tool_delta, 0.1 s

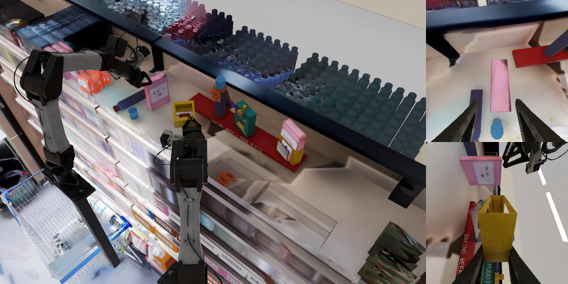R -81 894 873, -10 0 99, 0 -100 0, 36. L -274 861 1088, 53 72 45, 65 0 -76, 60. Camera 1023, 0 75 66, 100 0 0

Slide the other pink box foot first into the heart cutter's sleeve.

R500500500500500500464 L504499499500501500501
